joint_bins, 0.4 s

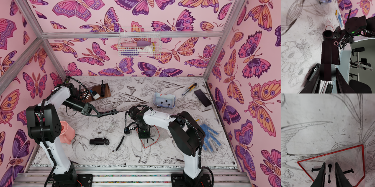R joints 45 109 72 -52 1 -49, 244 -67 19, 0 0 -100, 100 6 0, 19. L joints 5 114 90 -92 55 53, 311 192 157, -19 -84 -50, -46 -38 80, 30. Camera -116 -51 884, 62 0 -78, 0 -100 -1

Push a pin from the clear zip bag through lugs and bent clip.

128 131 129 127 128 128 50 128 128 128 128 128 128 0
